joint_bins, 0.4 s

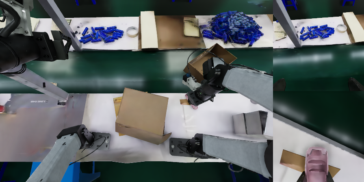R joints -6 86 41 -47 0 -34, 212 -253 20, -2 0 -100, 47 -88 -1, 28. L joints 18 52 64 -47 15 11, 279 275 311, 83 0 -56, -1 -100 -2, 92. Camera 31 5 557, 37 4 -93, 7 -100 -2

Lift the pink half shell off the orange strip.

126 120 137 109 127 154 67 128 128 128 128 128 128 255
